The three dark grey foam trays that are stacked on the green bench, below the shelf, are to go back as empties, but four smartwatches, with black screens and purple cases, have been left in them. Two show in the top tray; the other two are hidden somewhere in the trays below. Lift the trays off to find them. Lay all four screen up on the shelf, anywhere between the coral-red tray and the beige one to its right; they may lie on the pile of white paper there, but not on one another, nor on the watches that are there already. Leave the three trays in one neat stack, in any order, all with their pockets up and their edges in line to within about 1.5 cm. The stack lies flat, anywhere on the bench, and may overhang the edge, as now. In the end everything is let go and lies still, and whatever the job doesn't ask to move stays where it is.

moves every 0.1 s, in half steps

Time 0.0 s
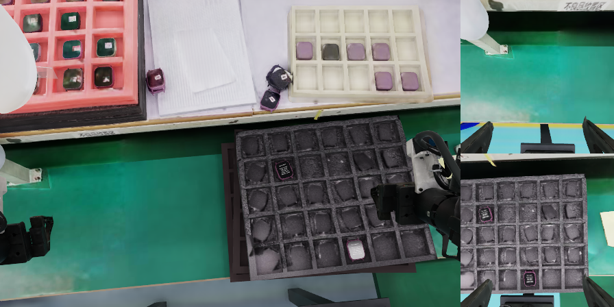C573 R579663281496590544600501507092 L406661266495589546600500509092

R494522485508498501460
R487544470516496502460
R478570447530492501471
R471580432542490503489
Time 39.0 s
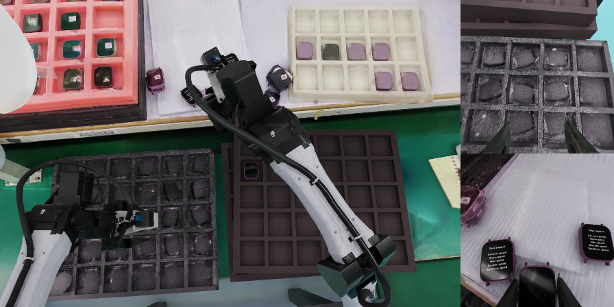C573 R492671337461567563585500553038 L452708269563578503507498400053

R501496506
R502496504
hold
hold
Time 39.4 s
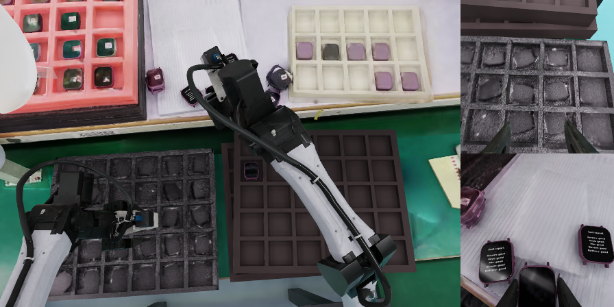C573 R492671337460566563584500553038 L452708269563578503507498400053

hold
hold
hold
R500498500500500500514
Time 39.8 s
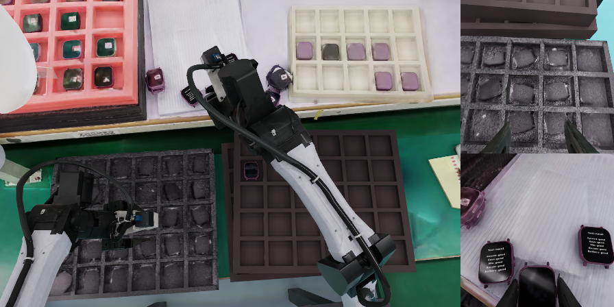C573 R492671338460566563584500554040 L452708269563578503507498400053

R500498500500500500506
hold
hold
hold
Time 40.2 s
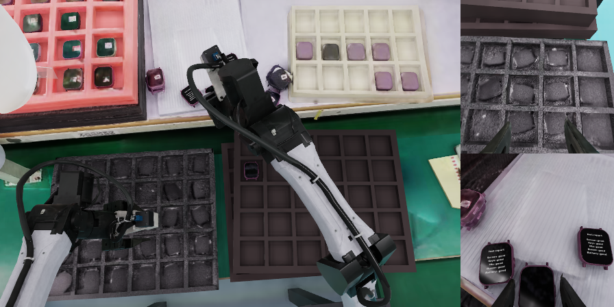C573 R492670338459566564584500554044 L452708269563578503507498400053

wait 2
R505480494502500500500
R507458489506500503500
R516434468513500508500
R524416444519502512500
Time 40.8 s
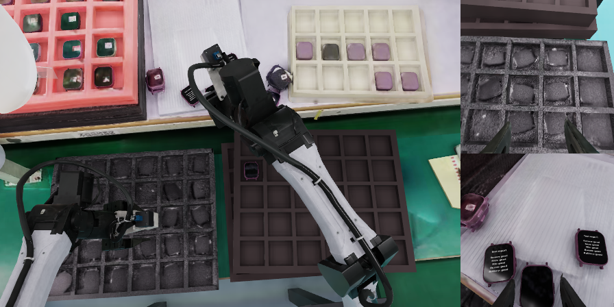C573 R492668337459564565584500554044 L452708269563578503507498400053

R541422392513518514500
R547436352506534517500
R553488339498546518500
R557534350496554520500
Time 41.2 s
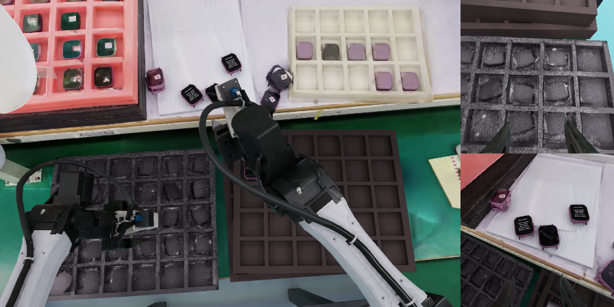C573 R498660315461558572589505545044 L452708269563578503507498400053

R575594394490560517500
R583630427490562515500
R581652461490564515500
R575658474488562513500
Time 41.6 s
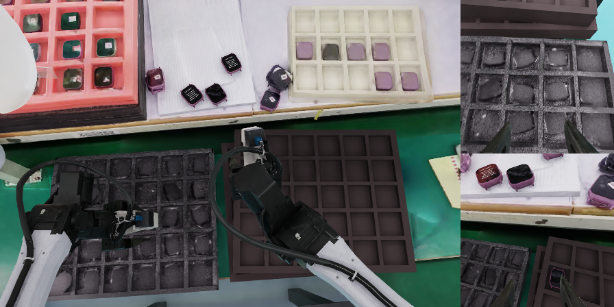C573 R507681304477560577597512519044 L452708269563578503507498400053

R561654499486546502500
R546650517481530490500
R529638529478518483500
R525626531478512479500
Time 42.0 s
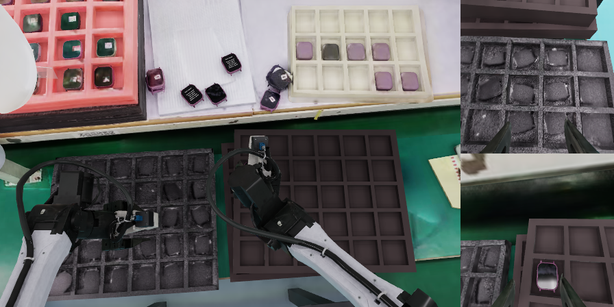C573 R512705307491569572600508505044 L452708269563578503507498400053

R516588518485508486500
R507558509491504491500
R501520506
R502502504
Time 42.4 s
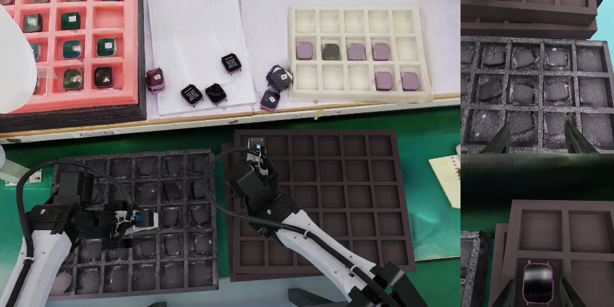C573 R514716308497575567600502503044 L452708269563578503507498400053

R499492506
R499490506
R500490504
R502492504
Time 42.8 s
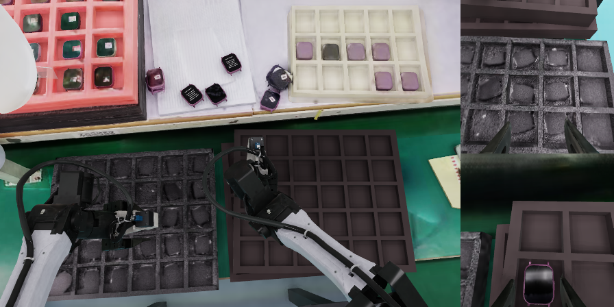C573 R513716308496574567600502503044 L452708269563578503507498400053

R502492502
R502494502
R502494502
R502494502
R502494500
R502496500
R502496500
R502496500
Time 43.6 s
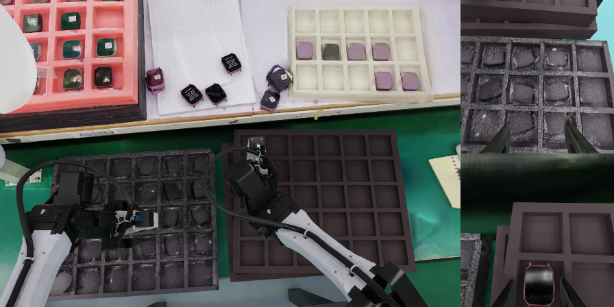C573 R513716308496574567600503503044 L452708269563578503507498400053

R502496500
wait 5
R500510500498502500500
R500520500496504498500
R500528500494504495500
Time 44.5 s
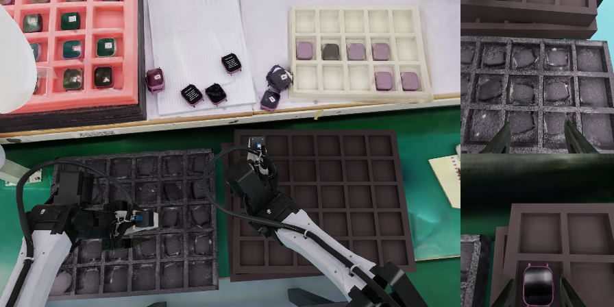C573 R514716308497574568600503501044 L452708269563578503507498400053

R500538498493502493500
R500548496491500493500
R501552494489500491500
R501544494491500493500
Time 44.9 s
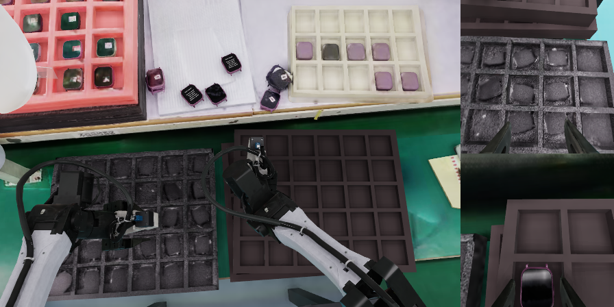C573 R514718309499575567600502500044 L452708269563578503507498400053

R500534496493500493500
R500526496494500495500
R498526496494498495500
R498526496494498495500
R498526496494498495500
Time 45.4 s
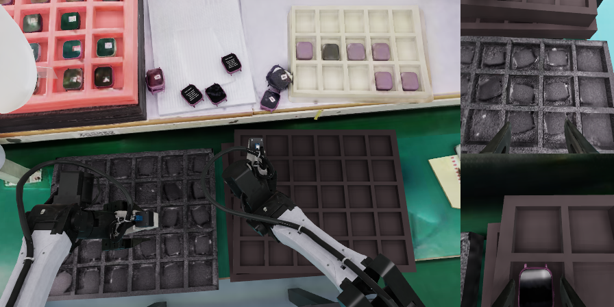C573 R514720308500576565600500500044 L452708269563578503507498400053

R498522496494498495500
R498512496
R498508498
R500506498
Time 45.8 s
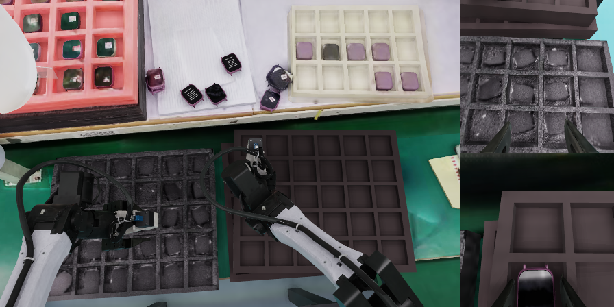C573 R514722308501576565600500500044 L452708269563578503507498400053

R500506498
R500504496
R500504496
R502504498498500500485
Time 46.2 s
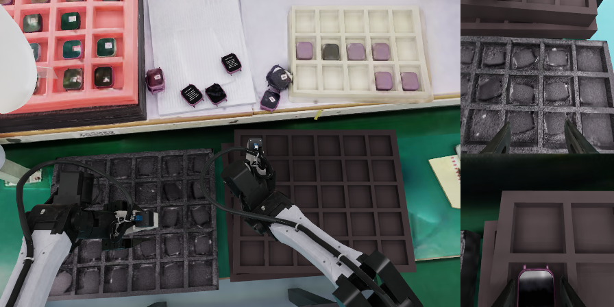C573 R514722308501576565600499500041 L452708269563578503507498400053

R502504498498500500485
R500500498500500500491
R498500498500500500491
R500502498500500500491
R500500500
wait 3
R500484500510500503490
R498466500519500506490
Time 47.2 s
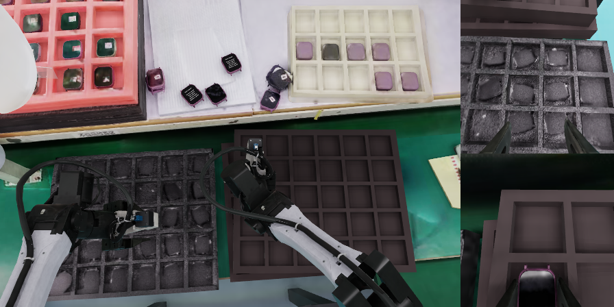C573 R514722309500576565600500500038 L452708269563578503507498400053

R503434488525500511490
R509402475525500513490
R508356469530500522490
R510332465531502528490
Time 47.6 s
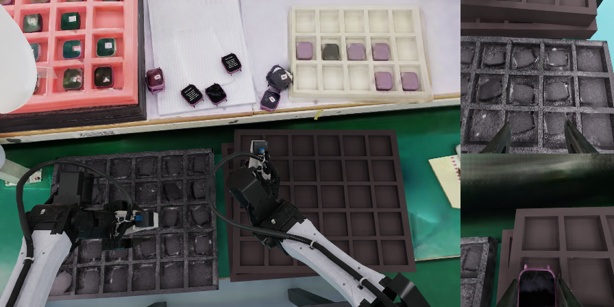C573 R514708306494567574600508501038 L452708269563578503507498400053

R512328461529500527490
R510330465527498527490
R502332480519488512490
R493318495512478501490
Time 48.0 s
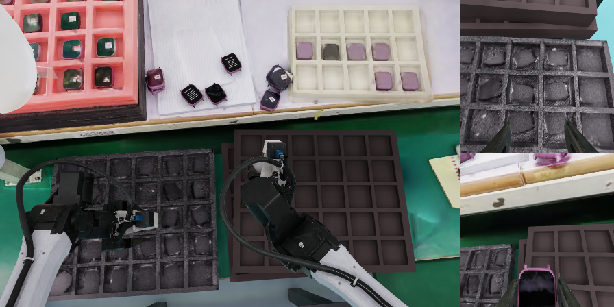C573 R516684301488561578599514504038 L452708269563578503507498400053

R478310530512466497490
R472314551513456493490
R473366596510452487490
R466418621504446480490
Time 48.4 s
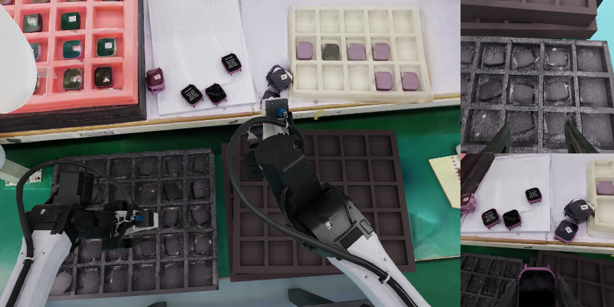C573 R514657313478559578597510520038 L452708269563578503507498400053

R463470629501444478490
R460492620502444480490
R462512590500454486490
R464524568495466491490
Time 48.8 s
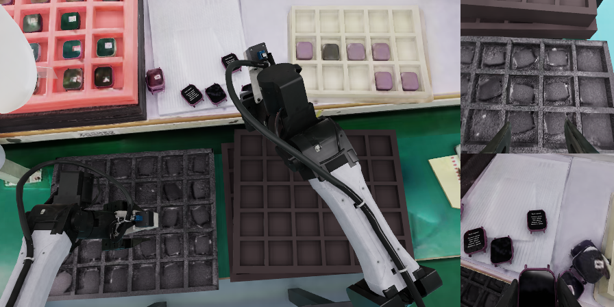C573 R510661333471566569592500539038 L452708269563578503507498400053

R469530541494478495490
R475528527496486498490
R486522515496490500490
R489516511498492500490
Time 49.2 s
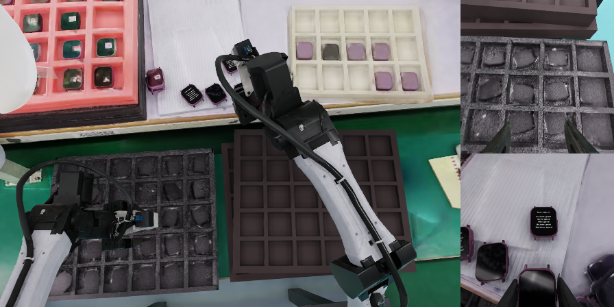C573 R507669338470571564590499544038 L452708269563578503507498400053

R491510509500494502490
R493508509500496502490
R495500507
R495494506
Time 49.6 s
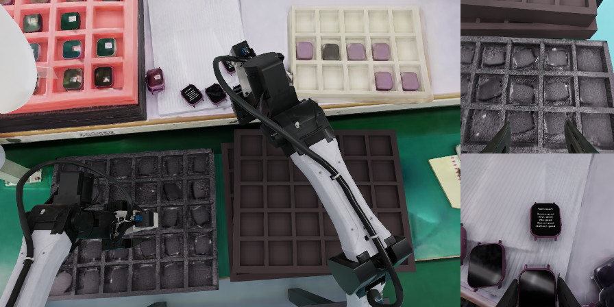C573 R506672339470572562590499544038 L452708269563578503507498400053

R495494506
R495494506
R495494506
R495494506
R496494504
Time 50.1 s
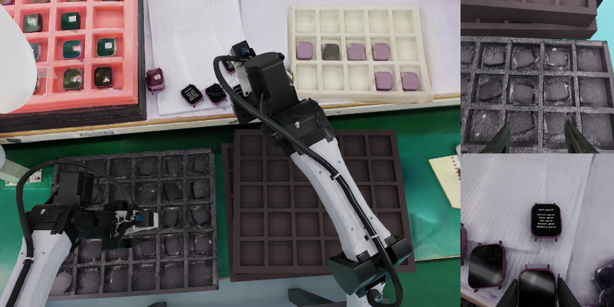C573 R506672339469572562589499545038 L452708269563578503507498400053

R498494504
R498494502
R500494502
R500494500
